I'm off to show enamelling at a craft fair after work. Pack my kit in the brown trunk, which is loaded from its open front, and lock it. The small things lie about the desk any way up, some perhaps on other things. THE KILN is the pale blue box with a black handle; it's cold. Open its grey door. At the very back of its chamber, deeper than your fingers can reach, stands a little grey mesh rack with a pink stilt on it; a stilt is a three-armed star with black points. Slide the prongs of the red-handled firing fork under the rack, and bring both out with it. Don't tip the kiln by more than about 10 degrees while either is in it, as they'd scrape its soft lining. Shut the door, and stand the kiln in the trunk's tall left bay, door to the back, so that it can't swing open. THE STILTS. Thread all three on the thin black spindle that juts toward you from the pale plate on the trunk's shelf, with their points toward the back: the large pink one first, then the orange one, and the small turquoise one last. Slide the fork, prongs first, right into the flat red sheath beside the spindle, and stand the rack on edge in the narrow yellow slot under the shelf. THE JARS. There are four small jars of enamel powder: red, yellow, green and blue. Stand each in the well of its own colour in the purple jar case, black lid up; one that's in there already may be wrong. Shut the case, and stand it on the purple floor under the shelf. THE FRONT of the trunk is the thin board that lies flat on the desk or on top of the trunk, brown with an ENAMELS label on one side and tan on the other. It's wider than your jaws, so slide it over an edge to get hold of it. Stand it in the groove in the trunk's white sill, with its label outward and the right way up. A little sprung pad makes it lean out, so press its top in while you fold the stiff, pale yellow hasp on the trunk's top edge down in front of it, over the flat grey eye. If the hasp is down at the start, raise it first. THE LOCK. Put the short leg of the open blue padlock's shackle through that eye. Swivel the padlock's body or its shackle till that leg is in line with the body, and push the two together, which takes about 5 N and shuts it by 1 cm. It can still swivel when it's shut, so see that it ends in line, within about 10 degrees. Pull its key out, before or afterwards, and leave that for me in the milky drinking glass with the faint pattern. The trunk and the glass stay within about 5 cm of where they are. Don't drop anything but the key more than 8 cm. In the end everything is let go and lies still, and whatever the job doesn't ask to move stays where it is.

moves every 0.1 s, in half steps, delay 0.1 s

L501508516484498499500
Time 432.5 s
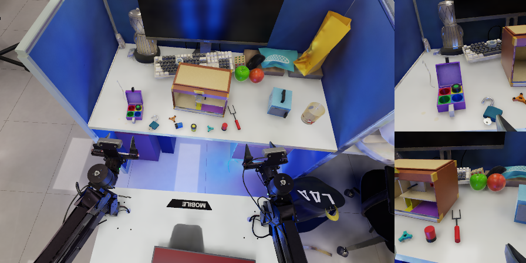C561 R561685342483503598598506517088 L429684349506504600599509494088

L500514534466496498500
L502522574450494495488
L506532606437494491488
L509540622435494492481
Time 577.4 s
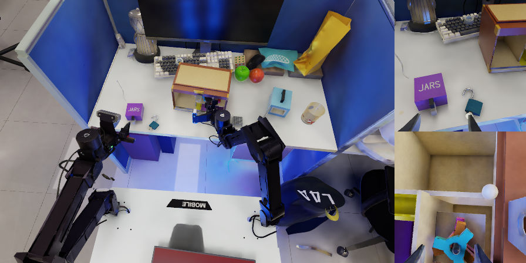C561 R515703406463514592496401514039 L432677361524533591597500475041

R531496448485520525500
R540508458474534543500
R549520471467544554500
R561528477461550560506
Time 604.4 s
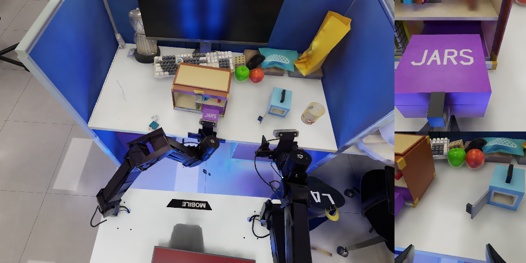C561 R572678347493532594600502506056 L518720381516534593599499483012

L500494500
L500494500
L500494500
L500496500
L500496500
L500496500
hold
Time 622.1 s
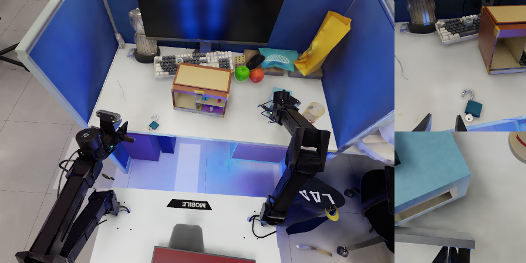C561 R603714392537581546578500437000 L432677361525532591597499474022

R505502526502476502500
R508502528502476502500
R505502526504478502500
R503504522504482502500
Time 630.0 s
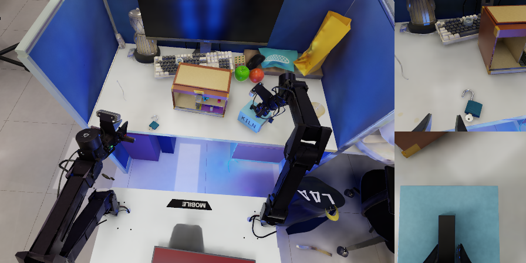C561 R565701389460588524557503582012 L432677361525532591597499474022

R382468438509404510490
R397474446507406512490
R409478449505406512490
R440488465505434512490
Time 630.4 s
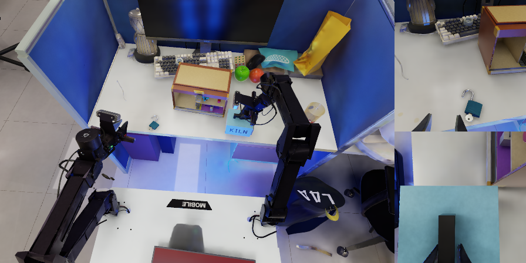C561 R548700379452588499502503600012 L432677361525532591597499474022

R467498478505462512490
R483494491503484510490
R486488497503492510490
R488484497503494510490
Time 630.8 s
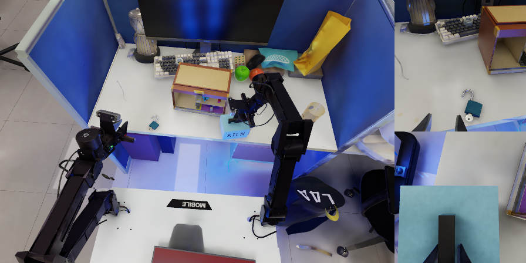C561 R546702377452587491488503599012 L432677361525532591597499474022

R488480497503496510490
R486480497503496510490
R486480497503496510490
R486482497503498510490
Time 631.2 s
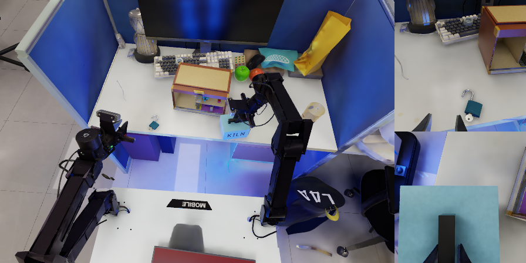C561 R545701377451587491486502599012 L432677361525532591597499474022

R490486497500498508490
R496490498
R498494498
hold
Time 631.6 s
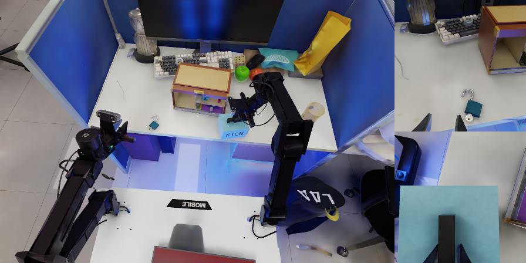C561 R544700377448585491485502599012 L432677361525532591597499474022

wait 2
R500504500
R500508500
R500516502
R500522502
R500522502
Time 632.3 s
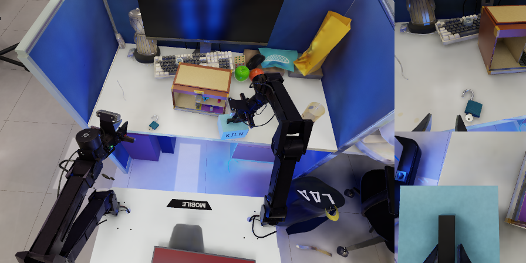C561 R544702377448585491485501599012 L432677361525532591597499474022

R500518502
R500510502
R500506502
R500506500500500498520
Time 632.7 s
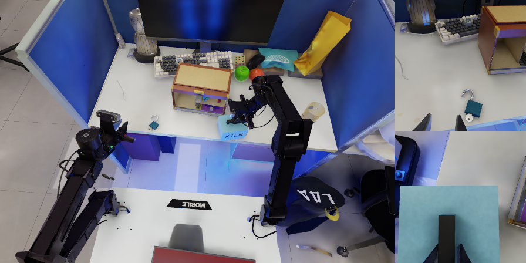C561 R544703377448585491485501599012 L432677361525532591597499474022

R500506500500500498520
R502508502500500496515
R508514500500500494500
R508514500500500494500
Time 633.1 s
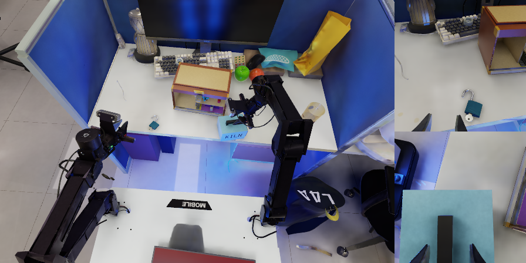C561 R543702377446584492485500599031 L432677361525532591597499474022

R506512500498500494500
R504506500
R504504498
R502502498
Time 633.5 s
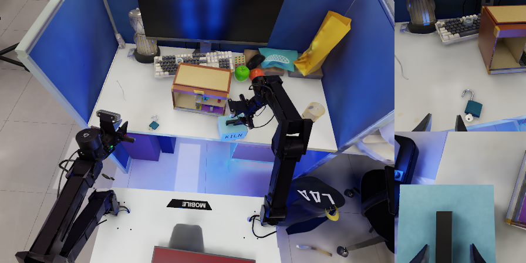C561 R544704377448585492485500599031 L432677361525532591597499474022

hold
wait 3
R510482501 L518474501500512500500
R520464503 L536450504500522500500
R532456492506522508500 L589448511502536498500
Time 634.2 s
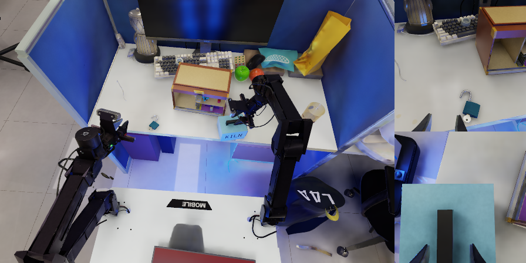C561 R546700378448585492486500599031 L435672362531532590595499468022

R535458482513542517500 L629466515502544498500
R535454474522562527500 L643486518502544498500
R532456470528572533500 L642490524506540496500
R538456464528578535500 L642500524506538496505
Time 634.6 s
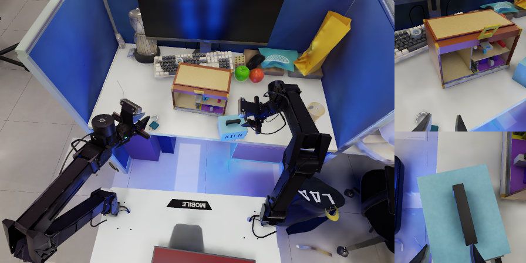C561 R553695369440578519521492598031 L462671365557533576580498441022

R542452464530578534500 L644504524508536496505
R544450460530578534500 L643510522508536494500
R546450457528578535500 L643514522508538494500
R548450457528578535500 L643520522508538494500
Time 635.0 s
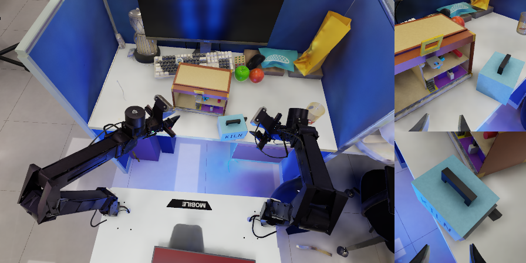C561 R561688358448560561568486572031 L490676370574531559563497423026

R550450455528578535500 L641526520508540494500
R550454459526580535500 L637536519508540494505
R550458461526580535500 L635542517508540494505
R539470476522564529500 L627556513508542496500
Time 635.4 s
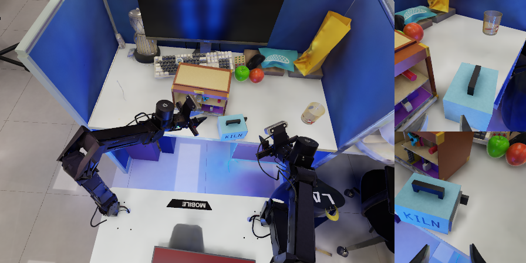C561 R569680348477540589596494528031 L518685375588528539541497409030

R527478488517548523500 L619568512506544496500
R516486499511528511500 L581566508506536496500
R512488505506514506500 L544556500504526496500
R506490506506506502500 L518522499506514496500
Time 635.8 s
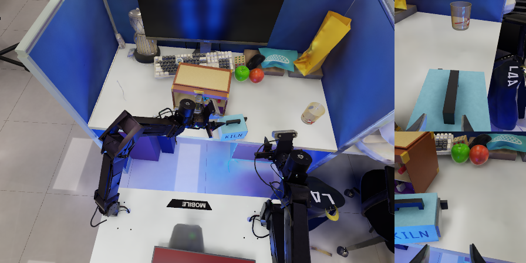C561 R572679346492534594600502508031 L535700376595527518520497402031

R504488506506502500500 L506500502504506496500
R504488506506502500500 L502488502
R502488506506502500500 L502490502
R502490504 L500494500
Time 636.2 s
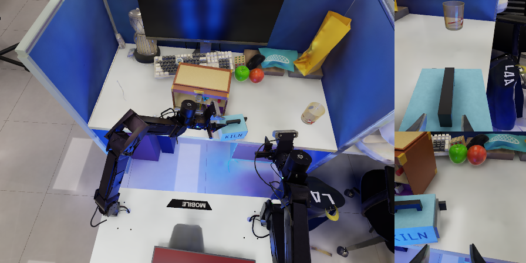C561 R572678347493533594600502507031 L535701377595525517518499402031

R502494502 L500494500
hold
hold
hold
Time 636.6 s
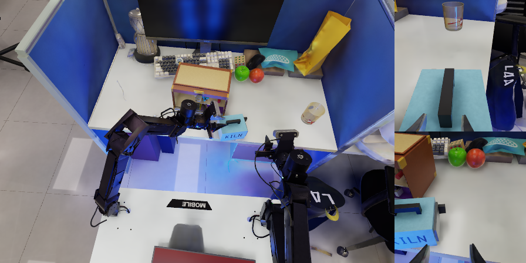C561 R572678347493532594600502507031 L535701377596525516517499401031

L522502503
L542508506
L552518503
L548522503496500504500
L530516504
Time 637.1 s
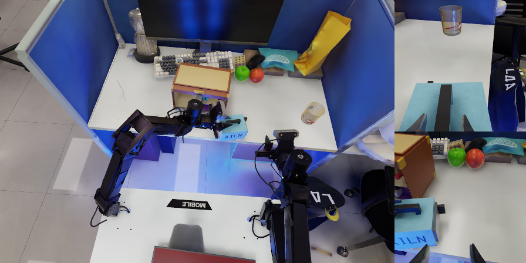C561 R573678347493532594600502507031 L544701378596524515516500401031

L516512503
L506510502
L502508502
L500508500498498502489
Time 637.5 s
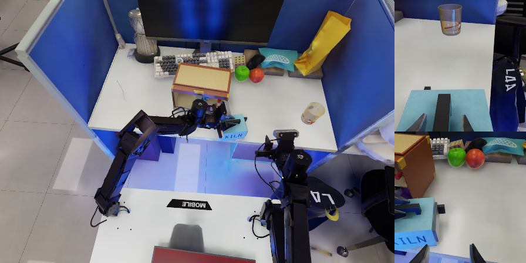C561 R573678347493532594600502507031 L546702378596524515516500401031

L500508500498498502489
L500508500498498502493
L500508500
L500508500
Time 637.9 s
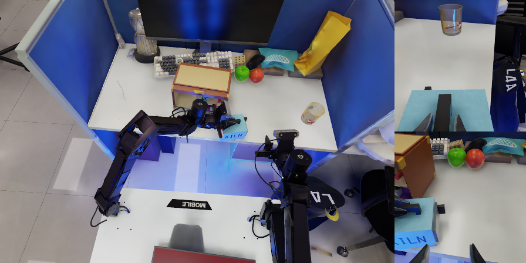C561 R573678347493532594600502507031 L546702378596524516516500401020

L500506500
L500504500500500500486
L500500500500500500486
L500500500500500500495
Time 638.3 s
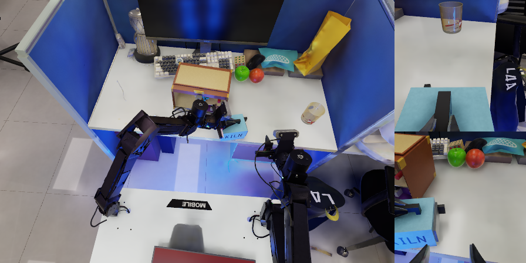C561 R573678347493532594600502507031 L546703378596525516516499401012

L500500500500500500495
L500500500500500500495
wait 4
L500480500
L500458500
L455460480500470500490
L414460463502442496490
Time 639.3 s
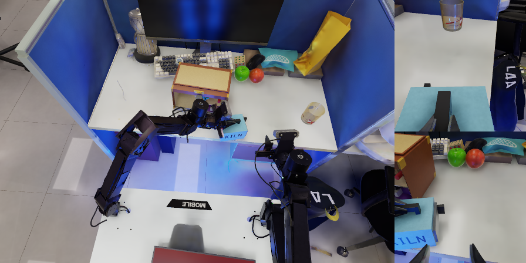C561 R573678347493532594600502507031 L543702376593529521523498403012

L385462478503426490490
L368462505507422488490
L352462532509420489490
L344468541510418491490
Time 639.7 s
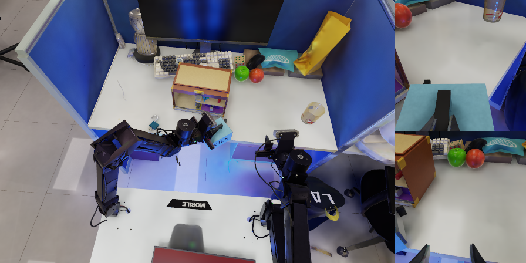C561 R573678347493532594600502507031 L518703370574531560563499423012

L352462542509420489490
L350468546509418489490
L373464561511420489490
L388466576512420491490
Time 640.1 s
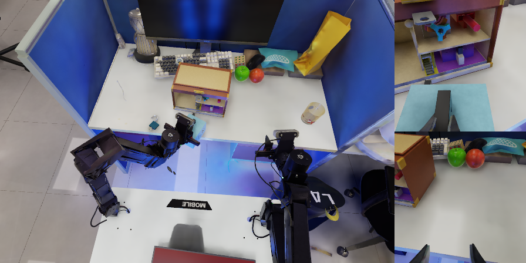C561 R573678347493532594600502507031 L491703376536531588592502461012

L441462563511450489490
L484464545511480487490
L510468534509496489490
L510468534509498489490
